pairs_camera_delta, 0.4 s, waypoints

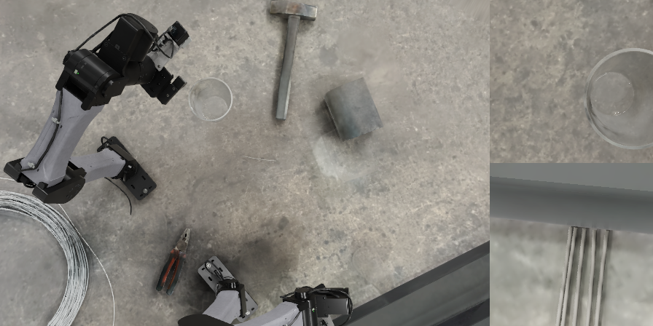R 203 406 1059, 30 44 85, -84 54 2, 6. L -168 -210 833, 34 -26 90, 65 76 -3, 92. Camera 1134, 0 -5 -100

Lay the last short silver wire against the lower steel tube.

R: position x=-84 y=-144 z=-44 rotation rx=-4.8 ry=-0.8 rz=-28.4 grip=-1 | L: position x=+0 y=+0 z=+0
